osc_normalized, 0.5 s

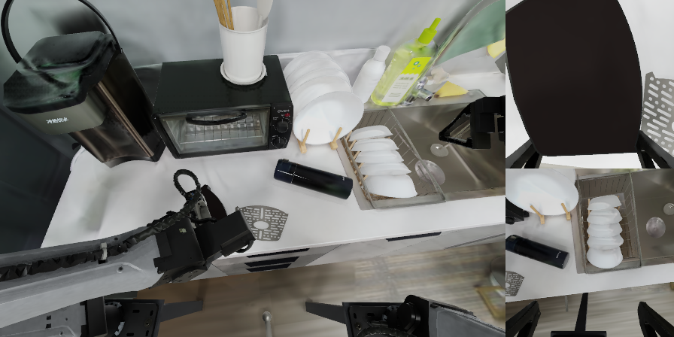R 272 -355 310, 47 0 -88, -1 -100 -1, 93. L 182 100 34, 41 4 -91, 32 -94 10, 86. Camera 54 -5 563, 52 1 -85, 1 -100 -1

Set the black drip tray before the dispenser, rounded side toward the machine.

[0.000, 0.000, 0.000, 0.000, 0.000, 0.000, -1.00, -0.001, 0.011, 0.161, -0.001, -0.009, -0.002, -0.78]
